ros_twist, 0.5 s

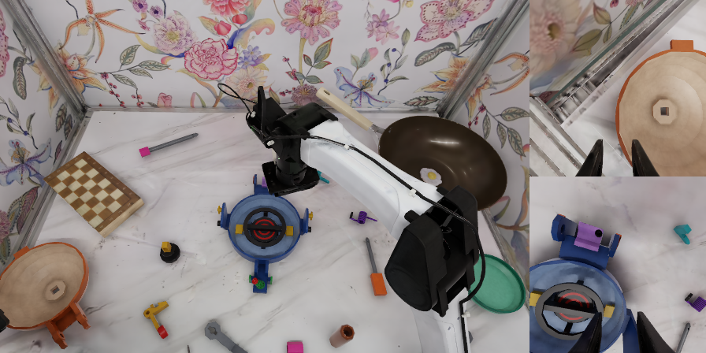R 390 -55 116, 22 -6 -97, 23 -97 11, 33. L 119 481 103, 39 34 -86, 72 -69 5, 27. Camera 8 8 696, 58 -1 -81, 0 -100 1

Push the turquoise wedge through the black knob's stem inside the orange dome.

right_twist: {linear: {x: 0.098, y: -0.075, z: -0.020}, angular: {x: 0.08, y: -0.19, z: -0.69}}
right_gripper: {position: 0.034}
left_twist: {linear: {x: 0.001, y: 0.000, z: -0.001}, angular: {x: 0.00, y: 0.00, z: 0.00}}
left_gripper: {position: 0.028}
